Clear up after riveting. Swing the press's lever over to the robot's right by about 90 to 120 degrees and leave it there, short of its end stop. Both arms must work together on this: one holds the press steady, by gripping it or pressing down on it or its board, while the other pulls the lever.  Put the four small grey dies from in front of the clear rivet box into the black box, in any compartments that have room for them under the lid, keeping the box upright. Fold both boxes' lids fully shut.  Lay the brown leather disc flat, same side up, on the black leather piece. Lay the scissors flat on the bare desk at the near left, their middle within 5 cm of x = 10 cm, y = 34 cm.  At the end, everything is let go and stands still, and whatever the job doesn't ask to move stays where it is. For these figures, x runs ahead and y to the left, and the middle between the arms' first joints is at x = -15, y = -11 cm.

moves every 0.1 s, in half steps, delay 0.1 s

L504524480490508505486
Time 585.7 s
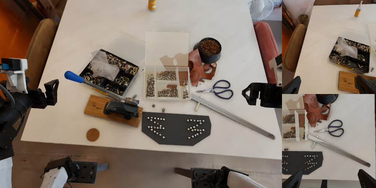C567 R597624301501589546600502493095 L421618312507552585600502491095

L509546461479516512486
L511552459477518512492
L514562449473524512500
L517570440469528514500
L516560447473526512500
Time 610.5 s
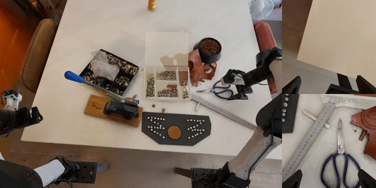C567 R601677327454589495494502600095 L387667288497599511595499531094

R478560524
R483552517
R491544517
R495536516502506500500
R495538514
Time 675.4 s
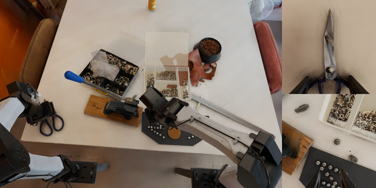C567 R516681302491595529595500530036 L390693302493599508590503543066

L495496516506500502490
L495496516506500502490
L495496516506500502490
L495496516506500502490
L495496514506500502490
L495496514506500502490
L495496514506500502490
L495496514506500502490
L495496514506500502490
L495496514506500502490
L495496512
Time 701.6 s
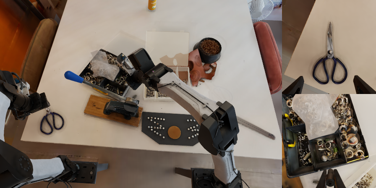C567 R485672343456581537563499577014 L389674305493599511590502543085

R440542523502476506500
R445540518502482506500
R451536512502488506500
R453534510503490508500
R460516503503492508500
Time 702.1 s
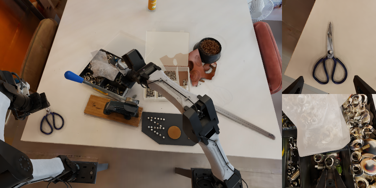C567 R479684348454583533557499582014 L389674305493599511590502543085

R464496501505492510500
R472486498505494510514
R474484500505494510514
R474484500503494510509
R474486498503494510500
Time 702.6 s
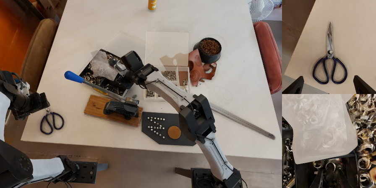C567 R478687348454582533556499583027 L389674305493599511590502543085

R476486498503496510500
R476488498503496508500
R489444491503496508500
R501398484503496508500
R520370472500500506500
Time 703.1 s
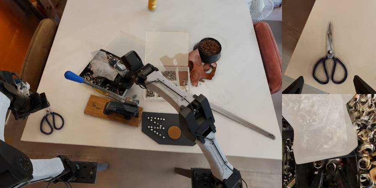C567 R478686348454583532556499583027 L389674305493599511590502543085

R537342465498506506500
R526356476503506510500
R542396473496514504500
R562444467488524499500
R572476466484528495500
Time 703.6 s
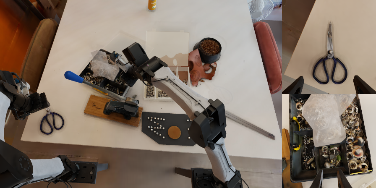C567 R484669342456584532559501581027 L389674305493599511590502543085

R582478466479536492496
R584468471481540493500
R561462481488532497500
R569464479488534495500
R574468476486536495500
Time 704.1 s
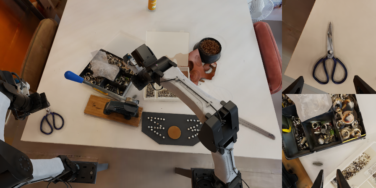C567 R497670337468591527572504569023 L389674305493599511590502543085

R570472474486532495500
R578472474485534493500
R582472474485536493500
R572474472487532493500
R576476470485534493500
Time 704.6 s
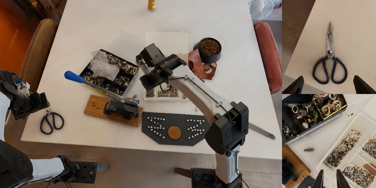C567 R510670333479595521584506554023 L389674305493599511590502543085

R580474470483536491500
R572476470485532493500
R578478468485534491500
R583478463483536489500
R572478466485532491500
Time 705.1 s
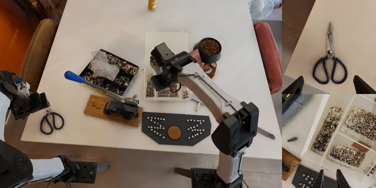C567 R524671329490599513593505537023 L389674305493599511590502543085

R578478466485534491500
R583480461483536489500
R571478464487532491500
R577478464485534489500
R581480462483534487500
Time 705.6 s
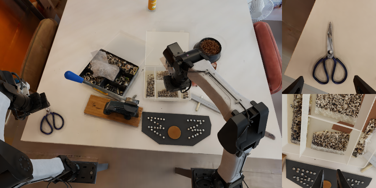C567 R538671325498600504598501518023 L389674305493599511590502543085

R571480464485530489500
R570490468485530489500
R560496471487526491500
R552500476489522493500
R541506483494516494500
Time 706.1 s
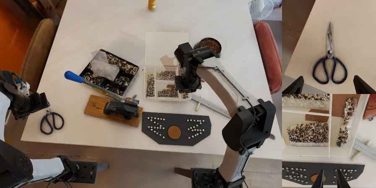C567 R550672322504600494600496502023 L389674305493599511590502543085

R527508490496510496500
R516510495498506498500
R510510501
R510514503
R510518501
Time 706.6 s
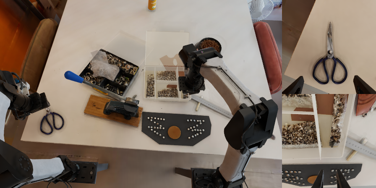C567 R554674322505600492600494498023 L389674305493599511590502543085

R510520501
R510524501
R508518499
R508514497
R508508495
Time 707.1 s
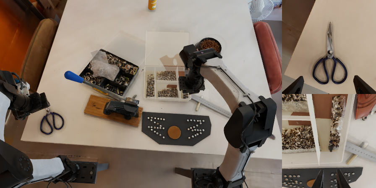C567 R555677323505600492600495496023 L389674305493599511590502543085

R508508493
R508506493
R508506493
R506506494
R506506494
R505506492
R508506493
R508506493
R505506492
R505506492
R505506492
R506506494
R508506493
R506506494
R506506494
R506506494
R506504494
R506504494
R504504496
R504502498
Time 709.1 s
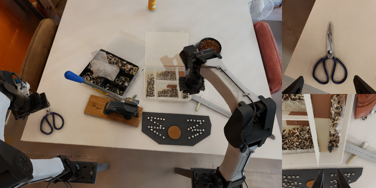C567 R555677323505600492600494496023 L389674305493599511590502543085

R504502498
R504502498
R504524500
R506544502498502502500
R506544502
R502544506
R499536510
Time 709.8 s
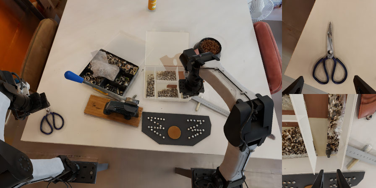C567 R557683322506599490600494495023 L389674305493599511590502543085

R497532508
R496532506
R496538504
R496544504
R496546504
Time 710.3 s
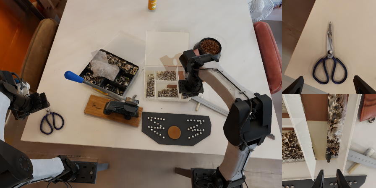C567 R557684323506599491600494495023 L389674305493599511590502543085

R496552504
R496558506
R496562506
R496562506
R496562506
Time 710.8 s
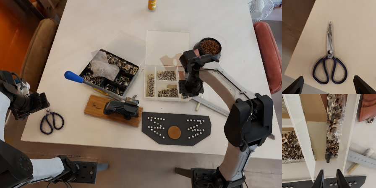C567 R557685323506599492600494495023 L389674304493599511590502543085

R496562506
R496562506
R496562506
R496562506
R496562506
R496562506
R496546506
R496530506
R498514506
R499498508
R491482509493500492495
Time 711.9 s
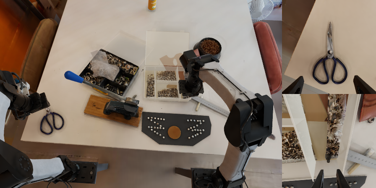C567 R557684323506599491600494495023 L389674304493599511590502543085

R485466511491500483495
R485472507488502479494
R488480495488502479500
R494492480487502485500
R502496480489504489500
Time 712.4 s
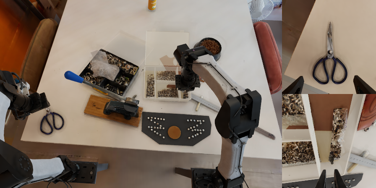C567 R554682327513599489599487497016 L389674304493599511590502543085

R503492486494504494500
R499490492
R498490494
R498490496
R498490496
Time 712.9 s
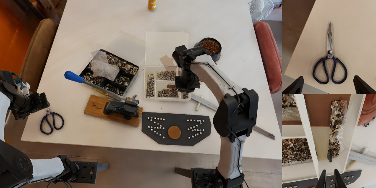C567 R555682326515598486599484497016 L389674304493599511590502543085

R498490496
R498490496
R498490496
R498490496
R498490496
R498490496
R498490496
R498492496
R498494496
R496496498
R496498498
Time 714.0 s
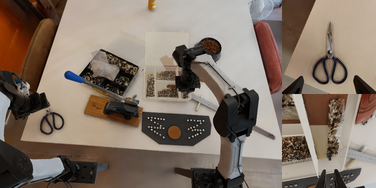C567 R555681325516598485599484495016 L389674304493599511590502543085

R496498500
hold
R496500498
R496500498
R496500498
R496500498
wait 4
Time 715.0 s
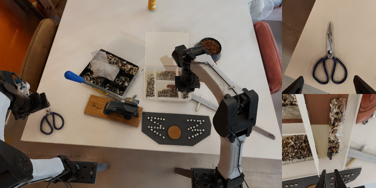C567 R555681325516598485599483495016 L389674304493599511590502543085

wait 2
R502508498
R504518498
R506524496
R506524498
R504520502
R504518506
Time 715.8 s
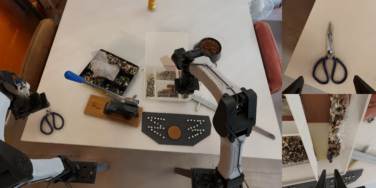C567 R555685323517597483598483496016 L389674304493599511590502543085

R504516506
R506516506
R506510506
R505504508
R505498508
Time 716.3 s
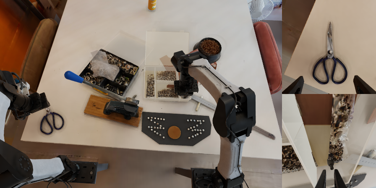C567 R555688323517597483598483496016 L389674304493599511590502543085

R504498506
R506498506
R506498504
R506498504
R506496504
R506496504
R506496504
R504496504
R504496504
R506496504
R506496504
R506496504
R506496504
R506496504
R504496504
R502494504
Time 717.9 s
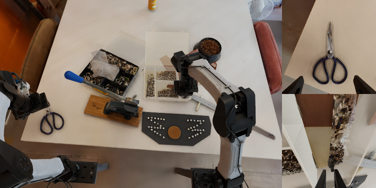C567 R555689323516597484598483496016 L389674304493599511590502543085

R502492504
R502492504
R502492502
R502492502
R502492502
R502492502
R502492502
R502492500
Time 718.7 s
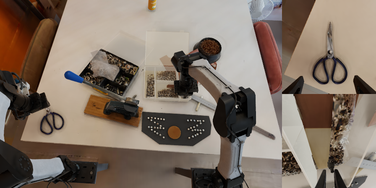C567 R556689324516597485598483496016 L389674304493599511590502543085

R500494500
hold
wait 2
R500506498
R502512498502500502500
R502514498
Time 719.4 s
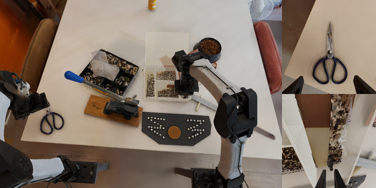C567 R556688324516598485599483496016 L389674304493599511590502543085

R502514500
R500514506506500506500
R500512504504500506500
R498506504
R496502504
